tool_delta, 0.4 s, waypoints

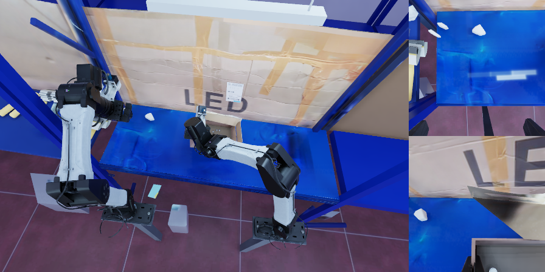R -29 774 557, -23 49 84, 95 30 8, 3. L -301 619 488, 5 89 46, 99 1 -14, 95. Camera 938, 2 84 54, 100 -3 0

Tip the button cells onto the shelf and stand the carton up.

R570464462533508546497
